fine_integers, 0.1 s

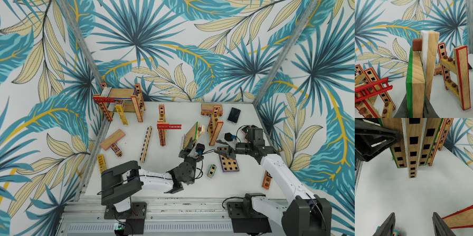R 257 -156 195, 32 84 -43, 95 -31 8, 53. L 259 -23 253, 98 -18 8, -14 -94 -30, 16. Camera -114 65 896, 62 -2 -78, -1 -100 2
25737,-15649,19470,-18005,-13765,-12080,5258,25891,-2344,25341,-20048,4933,-22433,1560

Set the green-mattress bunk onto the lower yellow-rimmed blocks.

29250,-21036,18512,-18633,-12701,-12016,5294,28872,-3333,24205,-17300,7621,-20356,0
